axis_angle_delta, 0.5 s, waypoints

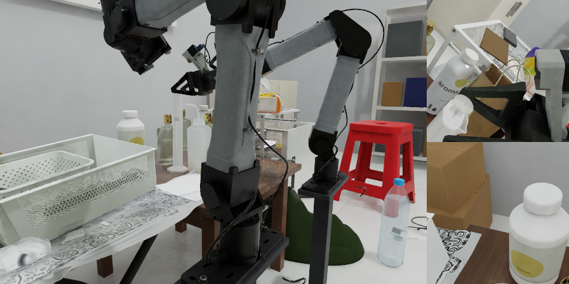R 411 -82 257, 90 35 -25, 35 -94 -3, 73. L 372 36 343, 35 -92 -15, -71 -37 60, 57. Camera -215 582 263, 59 -79 -19, -80 -60 0

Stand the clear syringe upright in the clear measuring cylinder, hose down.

right position: -3.7 -1.6 0.8; rotation: -0.04 0.74 -0.67 1.5; gripper: 7.4
left position: 0.0 0.0 0.0; rotation: 0.29 -0.73 -0.62 0.5; gripper: 5.7
